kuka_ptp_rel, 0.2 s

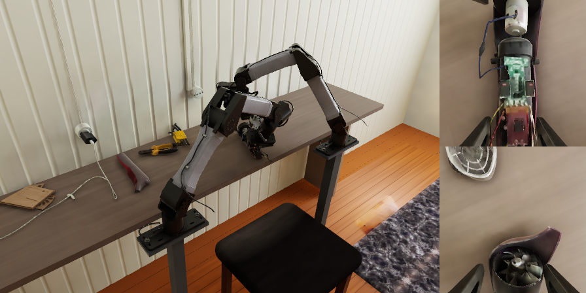R joints 45 123 98 -67 12 68, 305 -139 50, 11 -17 -98, -39 -91 12, 67. L joints -80 135 110 -51 -29 -54, 168 -85 40, 52 -12 -85, -37 -92 -10, 50. Camera -690 751 803, 67 -51 -54, -61 -80 0

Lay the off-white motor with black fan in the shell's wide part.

R: PTP_REL {A1 0.20, A2 -0.45, A3 2.28, A4 -2.75, A5 -0.01, A6 0.22}
R: GRIP(67.7)
L: PTP_REL {A1 -0.36, A2 -0.93, A3 1.20, A4 -2.25, A5 -0.07, A6 -0.38}
L: GRIP(51.1)
